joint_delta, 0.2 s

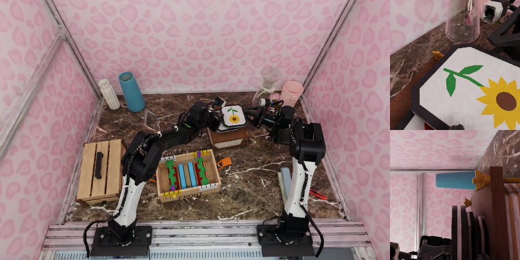R joints -8 135 72 61 -70 87, 515 -212 112, 46 89 0, 1 0 -100, 35. L joints -36 127 89 14 14 7, 482 -92 128, 58 -71 -41, -78 -63 -1, 2. Camera -136 20 940, 55 1 -83, -1 -100 -2

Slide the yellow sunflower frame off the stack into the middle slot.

R500500500500500500501 L496507506488496501501
